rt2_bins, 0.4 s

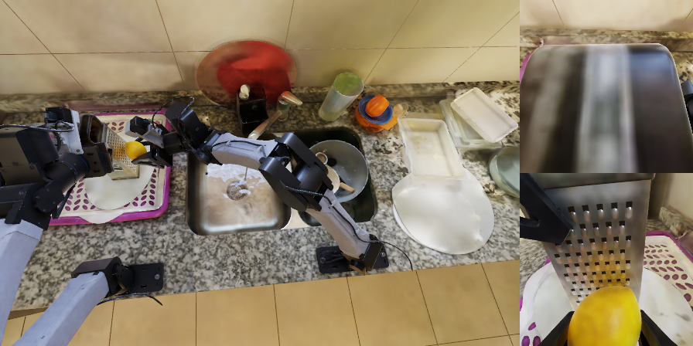R 324 267 94, -6 96 -26, 100 4 -8, 55. L 293 331 171, 71 4 -71, 5 -100 0, 65. Camera 9 -3 707, 35 -9 -93, -9 -99 6

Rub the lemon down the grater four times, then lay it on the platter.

0 125 128 119 118 126 129 120 129 126 129 128 127 128 90
